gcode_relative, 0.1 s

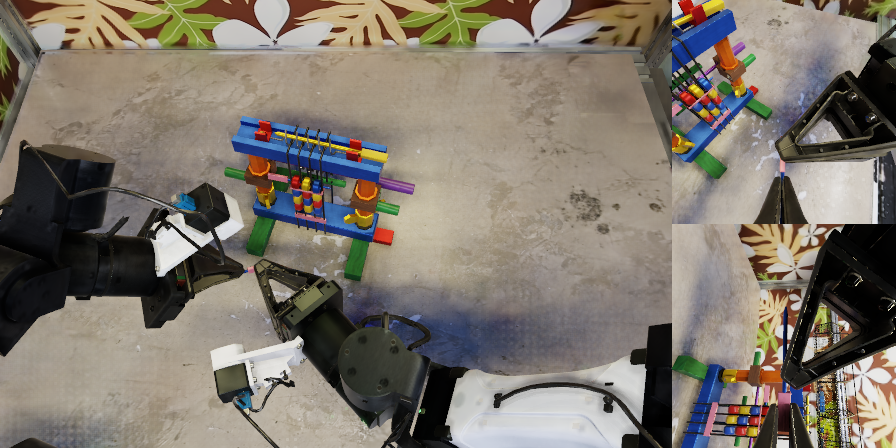R 223 77 186, 75 66 -7, 9 1 100, 8. L 219 115 196, 22 -75 -62, -95 -32 6, 2. Camera -6 -5 720, 48 1 -88, 1 -100 -1

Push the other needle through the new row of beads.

T1 G91 G1 X0.0 Y0.0 Z0.0 A0.0 B0.0 C0.0 S0.0
T2 G91 G1 X0.2 Y0.2 Z0.4 A0.1 B-0.1 C0.1 S18.9
